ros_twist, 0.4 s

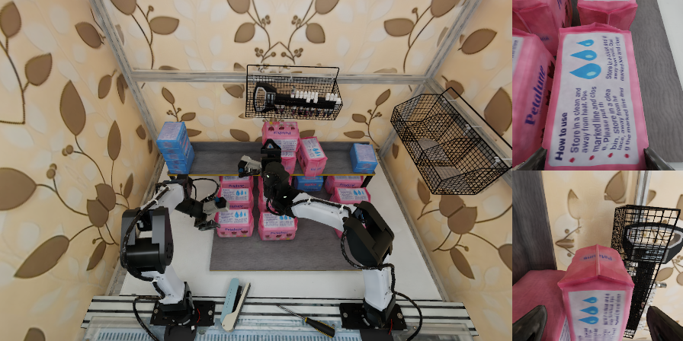R 482 28 276, 100 3 2, -2 1 100, 92. L 292 209 97, 1 -71 -70, -100 -1 0, 66. Camera -123 69 882, 64 1 -77, 1 -100 0

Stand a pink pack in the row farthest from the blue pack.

right_twist: {linear: {x: 0.013, y: 0.000, z: 0.000}, angular: {x: -0.01, y: 0.01, z: 0.00}}
right_gripper: {position: 0.093}
left_twist: {linear: {x: 0.002, y: 0.000, z: -0.005}, angular: {x: 0.00, y: 0.00, z: 0.00}}
left_gripper: {position: 0.093}
